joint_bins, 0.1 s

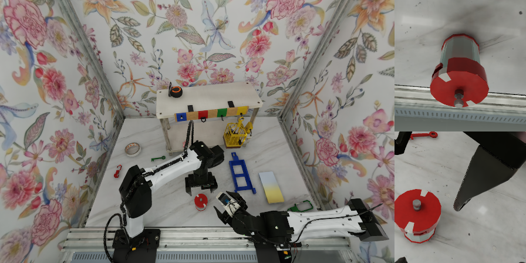R joints 89 47 24 -18 44 17, 118 -68 141, 69 54 -49, 69 -69 22, 77. L joints -54 108 96 -85 14 -61, 156 21 139, -26 -3 -97, 12 -99 -1, 87. Camera -110 31 878, 64 1 -77, 0 -100 -1

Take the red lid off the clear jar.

128 128 128 128 128 128 216 127 127 120 139 127 126 242
